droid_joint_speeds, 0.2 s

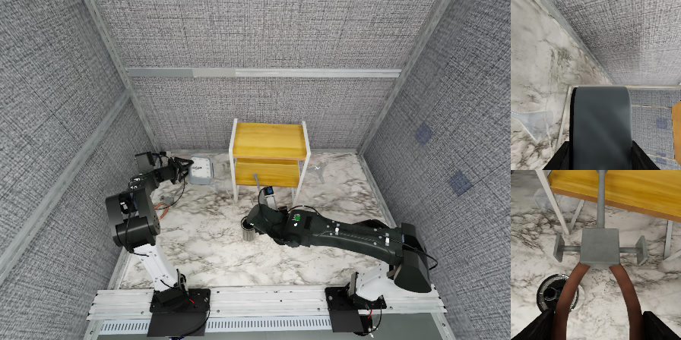R joints 67 88 72 -43 36 45, 234 4 206, 71 16 -69, 22 -98 0, 71. L joints 20 110 74 -7 60 -43, 482 327 181, 65 -69 -33, 11 -35 93, 46. Camera -135 58 882, 65 -2 -76, -1 -100 1

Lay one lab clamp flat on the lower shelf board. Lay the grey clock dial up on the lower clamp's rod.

[-0.25, 0.51, 0.40, 0.13, 0.02, -0.10, 0.67, -0.12, 0.25, 0.13, 0.59, 0.24, -0.66, 1.00]
